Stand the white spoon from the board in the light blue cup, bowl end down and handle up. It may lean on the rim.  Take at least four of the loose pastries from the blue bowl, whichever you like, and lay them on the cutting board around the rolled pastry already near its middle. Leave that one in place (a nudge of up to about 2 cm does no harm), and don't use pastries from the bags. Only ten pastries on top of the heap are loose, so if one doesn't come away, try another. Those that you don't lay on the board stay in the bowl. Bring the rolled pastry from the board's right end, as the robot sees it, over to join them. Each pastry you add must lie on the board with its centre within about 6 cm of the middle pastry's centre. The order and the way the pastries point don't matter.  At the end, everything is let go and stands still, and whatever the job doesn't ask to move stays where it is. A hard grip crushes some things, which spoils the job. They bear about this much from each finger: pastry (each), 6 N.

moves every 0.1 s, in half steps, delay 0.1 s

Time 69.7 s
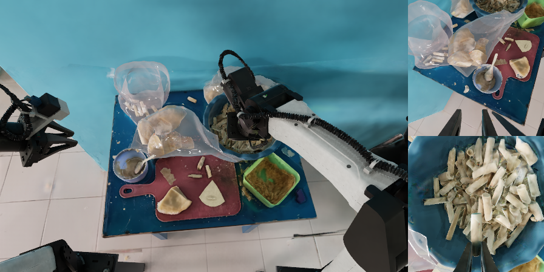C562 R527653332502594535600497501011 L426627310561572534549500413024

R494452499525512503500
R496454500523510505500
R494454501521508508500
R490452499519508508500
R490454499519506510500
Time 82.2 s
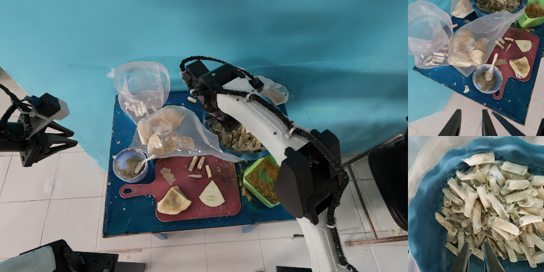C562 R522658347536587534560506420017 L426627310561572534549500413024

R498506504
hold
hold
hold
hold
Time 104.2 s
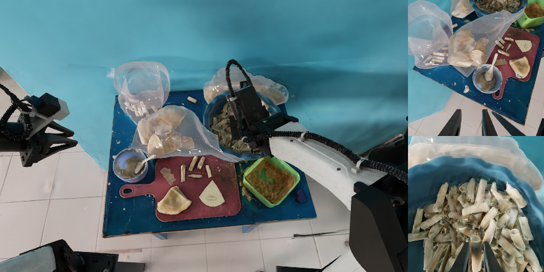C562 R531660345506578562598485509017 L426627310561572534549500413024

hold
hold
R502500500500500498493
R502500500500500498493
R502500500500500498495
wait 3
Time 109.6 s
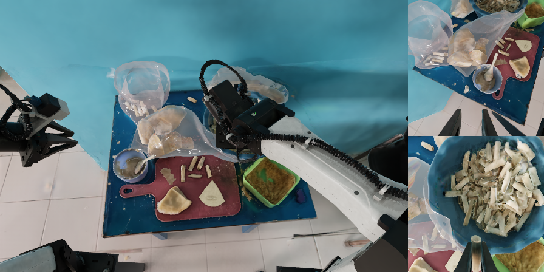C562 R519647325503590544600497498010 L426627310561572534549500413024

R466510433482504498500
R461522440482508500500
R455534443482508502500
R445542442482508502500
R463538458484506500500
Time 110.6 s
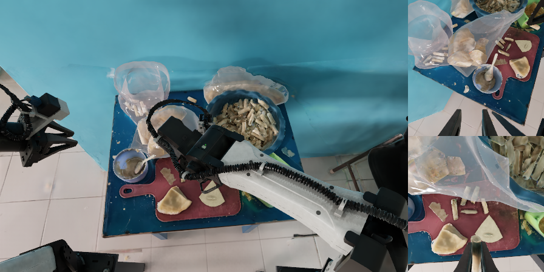C562 R498653305497595532600503499010 L426627310561572534549500413024

R466572486490508499500
R471576489492506497500
R477584493492504497500
R488584499494504497500
R498570500496504496500
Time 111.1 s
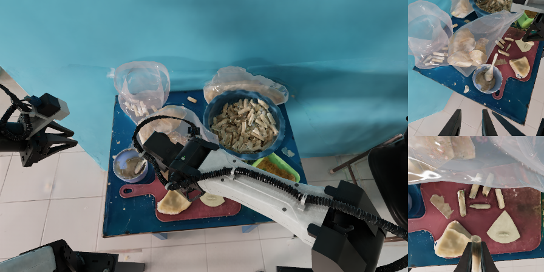C562 R491662302497596528600504498010 L426627310561572534549500413024

R506572501495504494500
R509568505495504494500
R513572507495504492500
R517574506493504491500
R521566504493502491500
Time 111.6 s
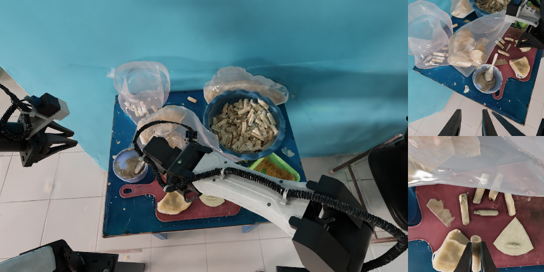C562 R489669303497596528600504497010 L426627310561572534549500413024

R522560500493502491500
R524556499493502491500
R528556497493502491500
R530558497493502489500
R530556495493502489500
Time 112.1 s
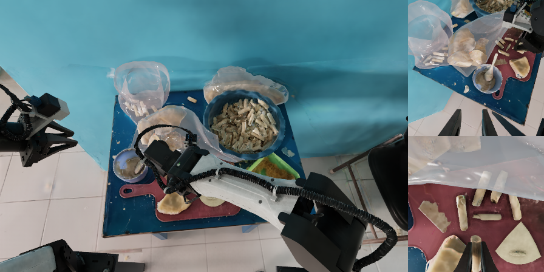C562 R489673304497596528600504497010 L426627310561572534549500413024

R528554495493502489500
R530552495493502489500
R530548495493502489500
R528544495493502489500
R526540497493502491500
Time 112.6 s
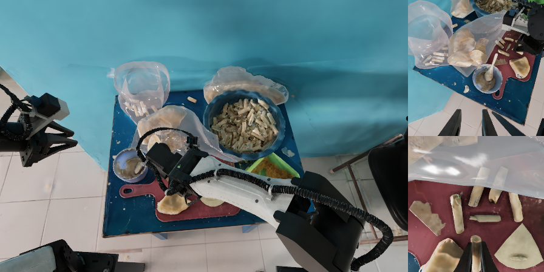C562 R490676303498596527600502497010 L426627310561572534549500413024

R526540497493502491500
R526538497493502491500
R528538497493502491500
R524534495493502491500
R514520496495500494500
R504506498
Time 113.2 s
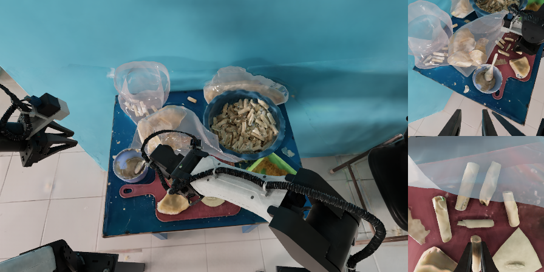C562 R493681303502597525600499496010 L426627310561572534549500413024

hold
hold
R502500498500498500508
R502500498500498500508
R500498500500500500505
R498494502
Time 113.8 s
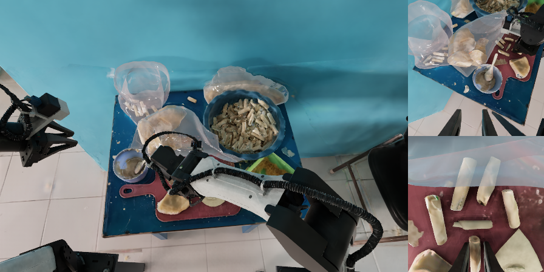C562 R494682302503597524600498496017 L426627310561572534549500413024

R496494502
R496492502
R496484502
R496476504
R496450498
R495424494504500502500
R510392479508498501500
R524366465512496501500
R562362457516494500500
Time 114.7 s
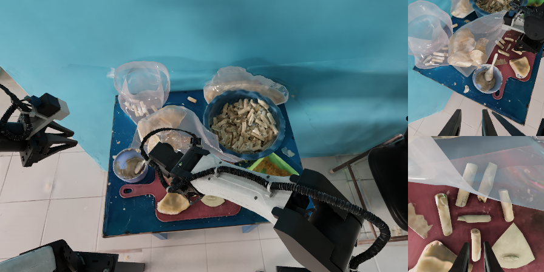C562 R494675302502597524600499497017 L426627310561572534549500413024

R591378454518494498500
R614414459513496492500
R613442467509496487500
R602458476509496487500
R602460480509498489500
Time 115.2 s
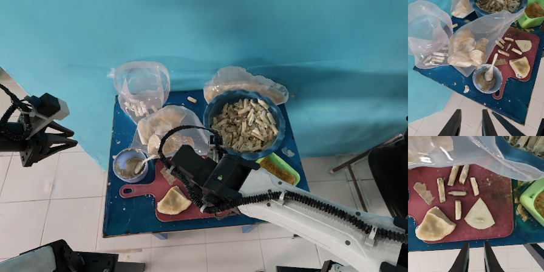C562 R506656294497595532600503500017 L426627310561572534549500413024

R604456480511496491500
R600452481511496493500
R598454479511496493500
R592462480511496491500
R584470480509496489500
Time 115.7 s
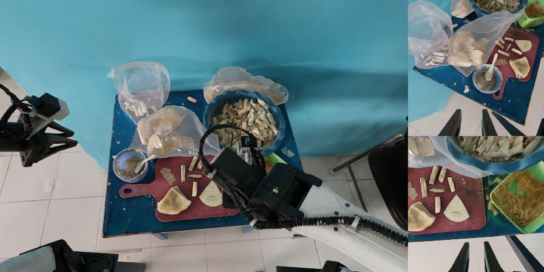C562 R523648291496593537600504502017 L426627310561572534549500413024

R561480487507496489500
R553484490505498489500
R549486488505498489500
R551486488505498491500
R549484488505498493500
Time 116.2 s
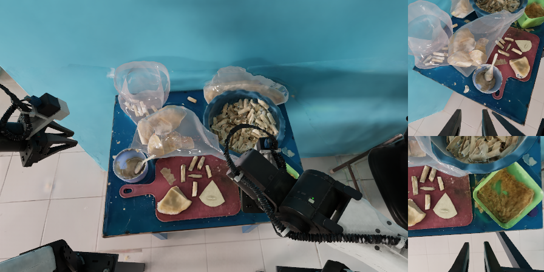C562 R531644289497592539600502504017 L426627310561572534549500413024

R539488492505500493500
R535490492503500492500
R533492490503500492500
R535490492503500494500
R537488492506500495500
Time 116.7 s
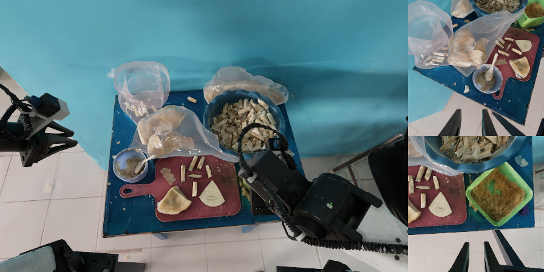C562 R535642288497592540600501505017 L426627310561572534549500413024

R535490492505500493500
R527494491503500494500
R521496494501500494500
R520498496501500494500
R520498496503500494500
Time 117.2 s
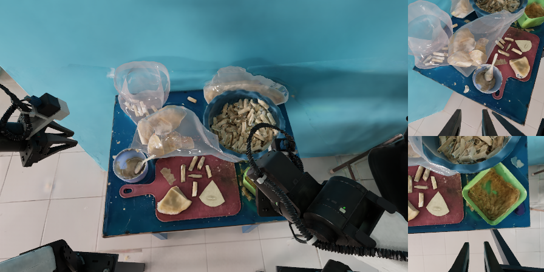C562 R538641288497591541600501505017 L426627310561572534549500413024

R517496494
R515496494
R510496497
R506500499
hold
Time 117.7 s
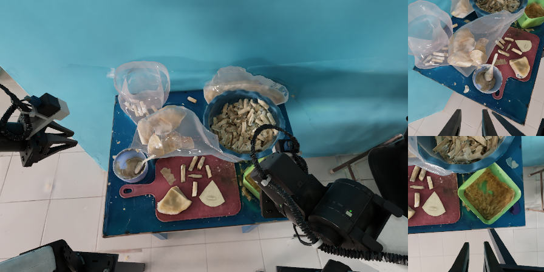C562 R540641287499591542600499505017 L426627310561572534549500413024

hold
hold
hold
hold
hold
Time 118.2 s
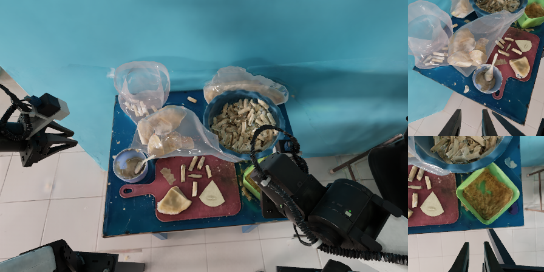C562 R540641287500591542600498505017 L426627310561572534549500413024

hold
hold
hold
hold
hold
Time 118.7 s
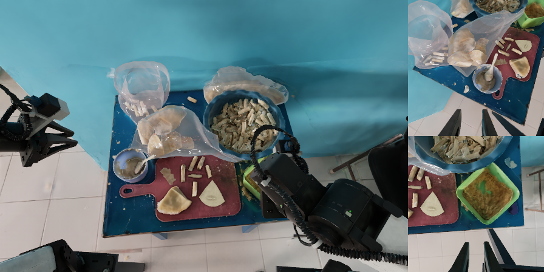C562 R540641287500591542600498505017 L426627310561572534549500413024

hold
hold
hold
hold
hold
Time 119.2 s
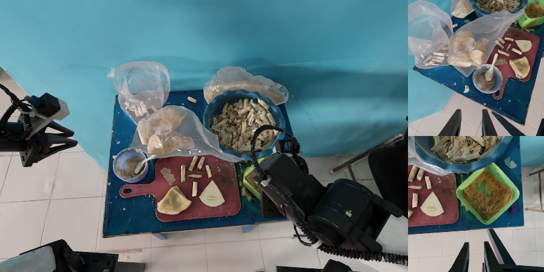C562 R540641287500591542600498505017 L426627310561572534549500413024

done
